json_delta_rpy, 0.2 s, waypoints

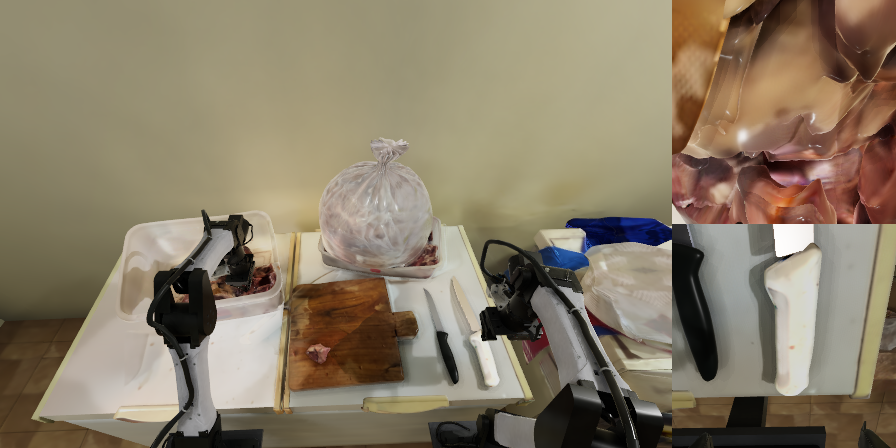R 200 -366 152, 1 -1 -100, -2 -100 1, 64. L 431 294 58, -2 0 -100, 100 -2 -2, 32. Camera -89 6 886, 68 0 -74, -3 -100 -3

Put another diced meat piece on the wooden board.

{"right": {"position": {"x": 0.0, "y": -0.1, "z": 0.1}, "rotation": {"roll": 0.0, "pitch": 0.1, "yaw": -0.1}}, "left": {"position": {"x": -1.4, "y": -1.1, "z": 27.1}, "rotation": {"roll": 0.3, "pitch": 0.0, "yaw": 0.3}, "grip": 0.00}}
